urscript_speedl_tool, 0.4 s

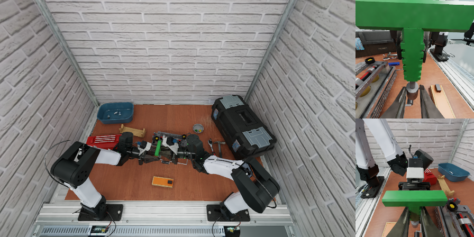R -83 693 361, -97 18 15, 16 -1 99, 19. L -99 759 364, 98 13 -13, -13 0 -99, 19. Camera 886, 0 77 64, 100 -1 0

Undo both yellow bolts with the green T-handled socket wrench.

speedl(in_tool([-0.005, -0.001, -0.001, 0.00, -0.03, 0.02]), a=5) # right
rq_move(255) # right
speedl(in_tool([0.000, -0.002, 0.001, 0.02, 0.00, 0.00]), a=5) # left
rq_move(134) # left
